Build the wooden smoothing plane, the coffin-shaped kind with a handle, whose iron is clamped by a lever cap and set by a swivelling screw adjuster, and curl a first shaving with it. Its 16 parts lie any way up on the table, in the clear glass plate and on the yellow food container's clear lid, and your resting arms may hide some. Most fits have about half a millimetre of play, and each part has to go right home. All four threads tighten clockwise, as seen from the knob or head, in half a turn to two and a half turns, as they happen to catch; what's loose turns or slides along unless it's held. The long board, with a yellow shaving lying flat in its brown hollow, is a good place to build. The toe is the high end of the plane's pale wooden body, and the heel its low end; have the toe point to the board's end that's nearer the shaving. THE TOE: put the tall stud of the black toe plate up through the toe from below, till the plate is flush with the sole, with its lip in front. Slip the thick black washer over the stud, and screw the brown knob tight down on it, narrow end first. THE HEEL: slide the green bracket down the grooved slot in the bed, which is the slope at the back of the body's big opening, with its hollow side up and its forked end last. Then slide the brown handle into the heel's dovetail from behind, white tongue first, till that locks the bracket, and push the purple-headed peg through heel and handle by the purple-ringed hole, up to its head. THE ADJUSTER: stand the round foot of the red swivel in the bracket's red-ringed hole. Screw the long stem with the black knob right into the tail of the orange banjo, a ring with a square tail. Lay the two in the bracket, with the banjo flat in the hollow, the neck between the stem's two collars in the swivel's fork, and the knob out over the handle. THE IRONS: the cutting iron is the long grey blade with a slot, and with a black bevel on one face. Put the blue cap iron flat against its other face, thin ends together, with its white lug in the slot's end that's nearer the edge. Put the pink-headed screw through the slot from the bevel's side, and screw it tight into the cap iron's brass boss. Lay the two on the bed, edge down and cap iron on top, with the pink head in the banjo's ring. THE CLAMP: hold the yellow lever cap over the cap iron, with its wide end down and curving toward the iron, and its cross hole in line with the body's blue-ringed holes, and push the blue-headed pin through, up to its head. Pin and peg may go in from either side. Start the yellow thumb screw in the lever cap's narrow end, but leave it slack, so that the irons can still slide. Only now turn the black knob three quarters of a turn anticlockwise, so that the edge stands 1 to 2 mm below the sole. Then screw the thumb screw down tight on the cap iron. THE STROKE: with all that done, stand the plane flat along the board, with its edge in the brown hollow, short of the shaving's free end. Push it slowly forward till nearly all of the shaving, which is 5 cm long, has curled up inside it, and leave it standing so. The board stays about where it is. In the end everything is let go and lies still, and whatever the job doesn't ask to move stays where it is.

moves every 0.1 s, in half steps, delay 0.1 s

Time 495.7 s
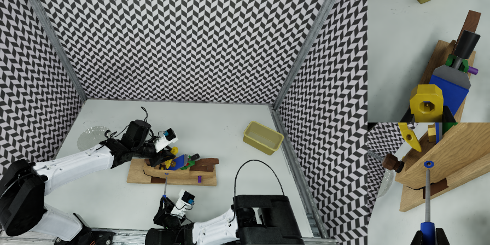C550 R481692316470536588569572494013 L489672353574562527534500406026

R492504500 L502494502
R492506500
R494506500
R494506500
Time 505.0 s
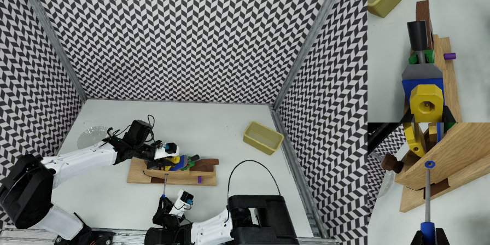C550 R480692316470535589569573495013 L490675346579562506493519402026

L500492498
L500492498
L496494500
L494496502498500496490
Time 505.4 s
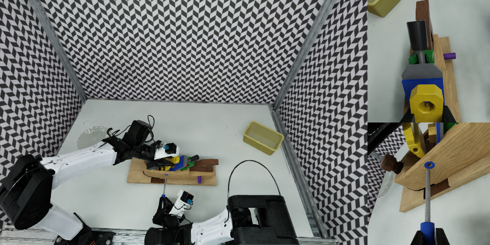C550 R480692316470535589569573495013 L490675346578562506493518402026

L494498506494500494490
L496502508488500497490
L498502510482500497490
L503504512480502497490
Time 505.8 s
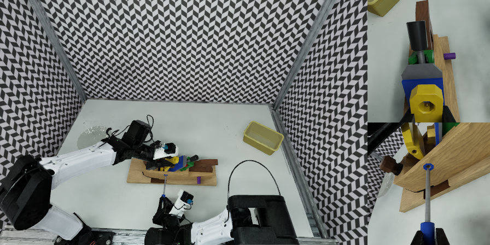C550 R480692316470535589569573495013 L489675346579562505493516402026

L505506514478502497490
L507508514480502497490
L507510514482500497490
L507510514484500499490
